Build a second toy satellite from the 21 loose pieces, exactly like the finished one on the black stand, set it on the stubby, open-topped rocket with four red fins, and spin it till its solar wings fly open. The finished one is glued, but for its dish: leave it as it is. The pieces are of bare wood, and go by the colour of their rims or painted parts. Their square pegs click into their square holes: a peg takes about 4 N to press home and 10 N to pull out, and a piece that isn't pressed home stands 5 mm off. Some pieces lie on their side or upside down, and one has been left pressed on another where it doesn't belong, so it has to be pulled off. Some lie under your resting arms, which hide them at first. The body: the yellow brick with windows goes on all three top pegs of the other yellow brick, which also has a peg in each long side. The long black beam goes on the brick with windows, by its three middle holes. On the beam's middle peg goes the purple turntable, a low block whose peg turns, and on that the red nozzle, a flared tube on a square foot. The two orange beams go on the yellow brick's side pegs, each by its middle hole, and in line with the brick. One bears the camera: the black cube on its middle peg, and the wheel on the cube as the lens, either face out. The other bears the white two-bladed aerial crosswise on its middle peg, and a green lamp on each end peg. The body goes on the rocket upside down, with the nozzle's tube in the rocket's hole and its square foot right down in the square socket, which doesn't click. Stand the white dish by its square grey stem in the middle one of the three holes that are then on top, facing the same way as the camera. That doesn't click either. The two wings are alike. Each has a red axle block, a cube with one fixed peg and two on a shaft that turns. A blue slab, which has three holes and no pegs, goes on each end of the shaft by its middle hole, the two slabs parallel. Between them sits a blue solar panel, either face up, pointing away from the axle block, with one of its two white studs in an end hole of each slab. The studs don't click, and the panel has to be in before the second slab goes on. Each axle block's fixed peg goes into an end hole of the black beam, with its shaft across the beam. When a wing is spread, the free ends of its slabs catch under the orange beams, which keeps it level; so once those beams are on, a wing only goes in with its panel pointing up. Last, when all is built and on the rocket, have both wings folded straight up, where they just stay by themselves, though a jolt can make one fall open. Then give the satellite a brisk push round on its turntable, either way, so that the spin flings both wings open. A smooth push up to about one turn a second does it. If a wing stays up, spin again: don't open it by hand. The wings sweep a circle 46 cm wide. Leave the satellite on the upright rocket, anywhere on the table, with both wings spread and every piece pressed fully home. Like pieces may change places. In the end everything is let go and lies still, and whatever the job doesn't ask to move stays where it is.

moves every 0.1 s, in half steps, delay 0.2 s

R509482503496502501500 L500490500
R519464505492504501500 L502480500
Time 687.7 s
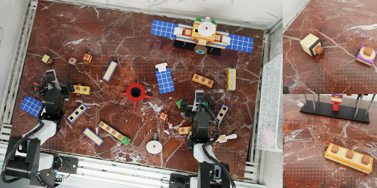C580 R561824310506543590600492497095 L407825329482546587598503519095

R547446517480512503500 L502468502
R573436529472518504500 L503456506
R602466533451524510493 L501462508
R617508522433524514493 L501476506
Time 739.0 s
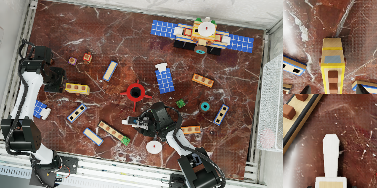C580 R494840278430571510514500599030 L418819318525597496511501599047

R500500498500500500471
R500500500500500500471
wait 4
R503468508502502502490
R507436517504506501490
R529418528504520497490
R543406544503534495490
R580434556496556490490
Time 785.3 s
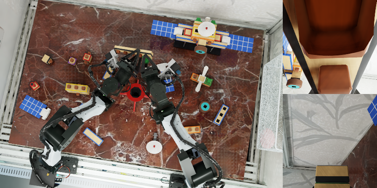C580 R506788341476514596527596493030 L499791347556491582473404508031

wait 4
R487506492498496500490 L490504512500494500490
R473510484496490501490 L479508523498488502490
R463512473494486499490 L471510533498482502490
R452516467492480499490 L462512544496478503490
R443520458490476500490 L454514554496474503490
R432524450490472500490 L447516563494470503490
R425526445488468500490 L440518568494466503490
R418526438486466498490 L432520573494462503490
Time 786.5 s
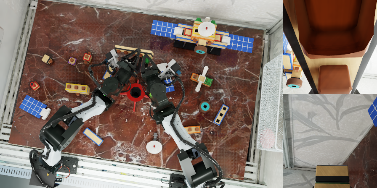C580 R506788341477513597526596493030 L500790347557491582473404509031

R453512457490480500490 L459512547498476500490
R497488480498498500490 L497520517496494503490
R528474496502510502490 L528522496497508505490
R541468504507518503490 L542520485499516504490
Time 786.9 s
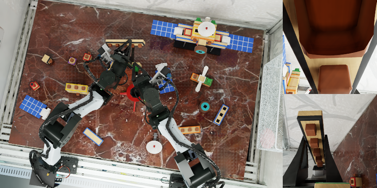C580 R495794334464519591529595491030 L491789357544491589471404504031

R554464508507524503490 L553518476500522502490
R560462511509528503490 L558518471500526502490
R548462507509522503490 L543518479498520502490
R533464501509514505490 L528514487500512502490
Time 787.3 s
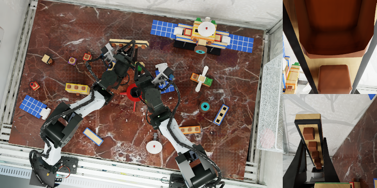C580 R500793335470519594529595490030 L497789355551490585472404506031

R520466497507508505490 L516514496
R516468498507506505490 L510518498
R514466498507506505490 L508518499
R514466498507506505490 L508518499
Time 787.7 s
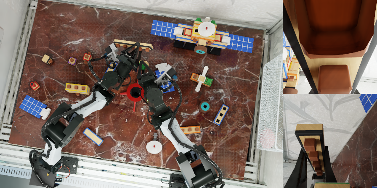C580 R502793336474518595529595490030 L499789353555490583472404507031

R510470496507504503490 L506514499
R506480499 L506508497
R504496499
R502506500 L500496500
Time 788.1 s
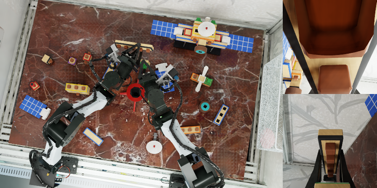C580 R504788336476514596527596493030 L500791353556492583473404508031

R500508500
R498504500
R498504500
R498504500
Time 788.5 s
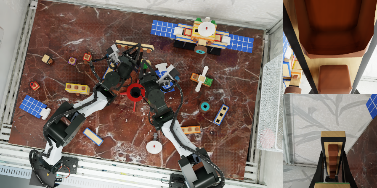C580 R504788336476514596527596493030 L500791353556490582473404507031

hold
hold
R498504500
R498504500
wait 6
L469510493488498514490
L437518487478498528490
L405542474458500545490
L380546470448502555490
L375554463436504558490
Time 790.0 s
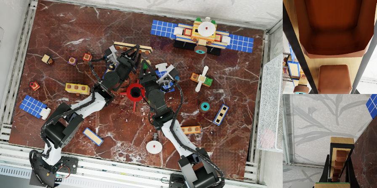C580 R504788336476514596527596493030 L495795352556504583483403516031

L378580454422506561490
L376614442408508561490
L372624435399508556490
L365632424392506547490
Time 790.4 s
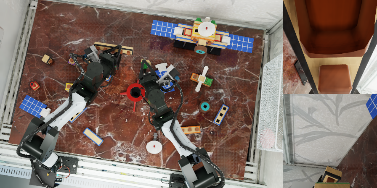C580 R504788336476514596527596493030 L475798351549540577506410542031

L363634412385504540490
L366632405381500531490
L369636397378498523490
L379624387382494512490
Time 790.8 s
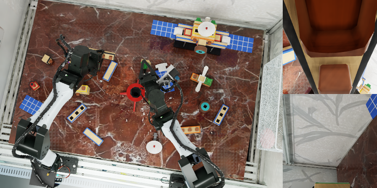C580 R504788336476514596527596493031 L455811349538577551519439577031

L391602385391492505490
L425576396413492499490
L453558408433494496490
L480544424453498497490
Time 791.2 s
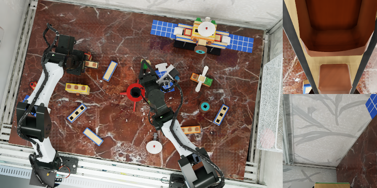C580 R504789336476514596527596492031 L436828342532594513515481597031

L494536438467500497490
L499530452477500497490
L498530458480500499490
L497528456480500501490
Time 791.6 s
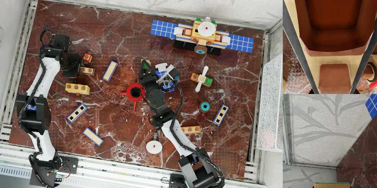C580 R504789336476514596527596492031 L434834338534594502515492599031

L498524458480498501490
L495518456480498501490
L495516456480498501490
L495516456480498501490
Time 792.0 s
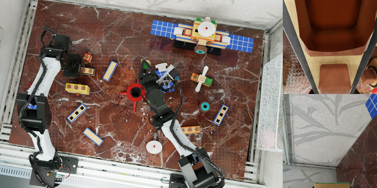C580 R504789336476514596527596492031 L434835338534594502515492599031

L497516456480498501490
L496512458482498501490
L497508466484498500490
L497504478490498502490
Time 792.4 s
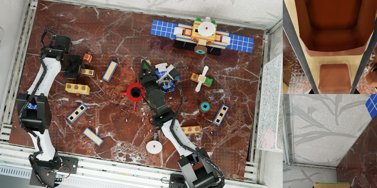C580 R504789336476514596527596492031 L434837335534594498515496599031

L498500490
L499500496
hold
hold
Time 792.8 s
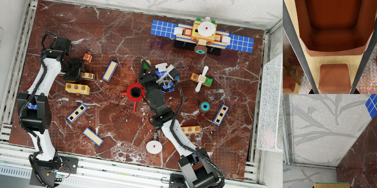C580 R504789336476514596527596492031 L434837333534594494515501599031

hold
hold
L498506502
L500514500
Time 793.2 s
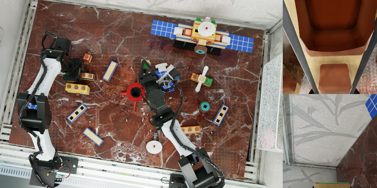C580 R504789336476514596527596492031 L434837333534594494515501599031

L500518502
L501522504
L500518510
L500516510
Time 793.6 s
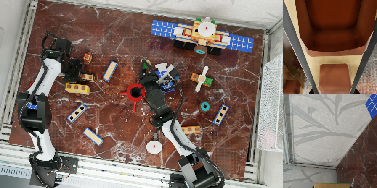C580 R504789336476514596527596492031 L434839331534594493514503599031

L500510512
L500506510
L500504510
L499504508
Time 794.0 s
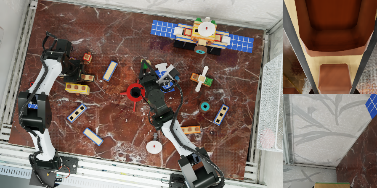C580 R504789336476514596527596492031 L434840331534594493514502599031

L499504508
L501504506
L501504504
hold
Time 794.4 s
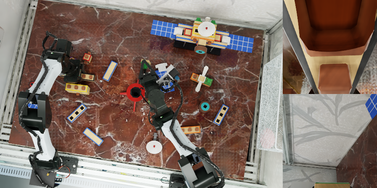C580 R504789336476514596527596492031 L434841332534594494514501599031

hold
hold
L498502502500500500517
L500500502500500500517
L500500502500500500515
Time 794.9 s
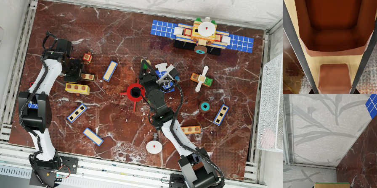C580 R504789336476514596527596492031 L434841332534594494514501599031

hold
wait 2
R520494501482498501490 L498488502
R543490501466496501490 L496476503502502500500
R577494498445500509490 L492470501
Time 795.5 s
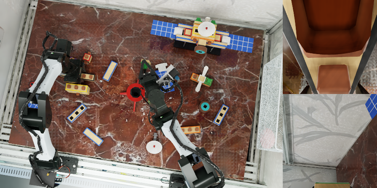C580 R504790336476516596528596491030 L434841332534594494514501599046

R601490488431504515490 L490464500500500500500
R606526479416508521490 L484452500
R603572472403510525490 L480438501
R595598461396514532490 L480432501
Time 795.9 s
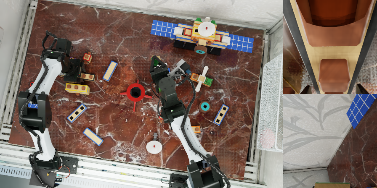C580 R519786340478539589523591466030 L433839332534594493514502599046

R590608456393518539490 L482428499
R585602450396524545490 L487438496
R581586447400528550490 L491448497504504499500
R577574448409532551490 L493458495506504499500
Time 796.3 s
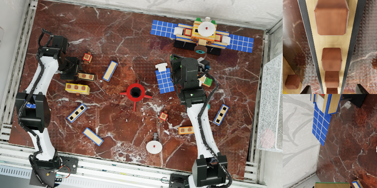C580 R537796340477571567504569428030 L431835333534594492513504599046

R571568447415534552490 L496460499506504499500
R562584446421534551490 L496462501508502499500
R555598447427534550490 L496462501508502499500
R541608451440530544490 L496466503508502499500
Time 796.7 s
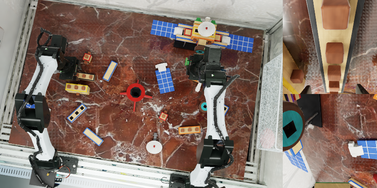C580 R553806339469585542477536410030 L431833332534594491514505599046

R530608459451526536490 L498476502
R517582467466520528490 L498492502
R510566474475514520490
R504548475482508513490 L500504500
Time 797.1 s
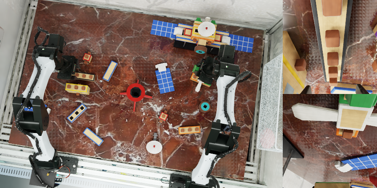C580 R561822336459587527461510408031 L430829333534594494515501599046

R503538479487506510490 L500504500
R499526482489504508490 L500504500
R498520484491504507490 L500504500
R498516484491504505490 L500504500
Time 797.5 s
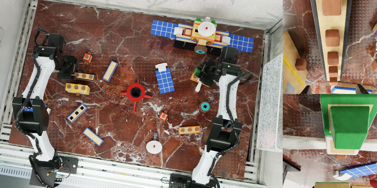C580 R562827334456587524459504409030 L430829333534594494515501599046

R498514484491504505490 L500504500
R497516482491504505490 L500504500
R497516482491504505490 L500504500
R498512484490504504490 L500504500
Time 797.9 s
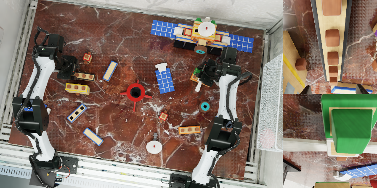C580 R562827335456587524459504409030 L430829333534594494515501599046

R500506490494502503490 L500504500
R499502494 L500504500
R499502496 L500504500
L500504500
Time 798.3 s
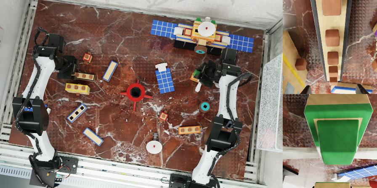C580 R562828333455586523457502410030 L430829333534594494515501599046

L500504500
L500504500
hold
hold
